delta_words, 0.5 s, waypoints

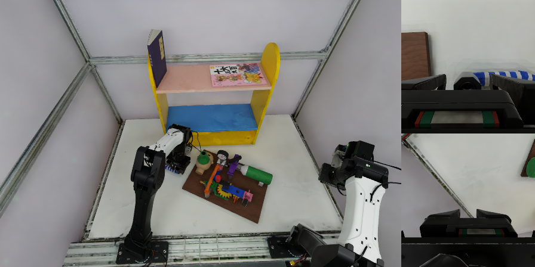R 476 657 322, 22 90 36, -89 3 46, 27. L -129 832 464, -12 97 -22, -88 0 47, 54. Camera 877, -1 76 65, 100 2 0

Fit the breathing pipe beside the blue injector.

R right 0 tipaway 0 close 1 L right 1 up 1 away 2 tipaway 1 tipright 1 open 1
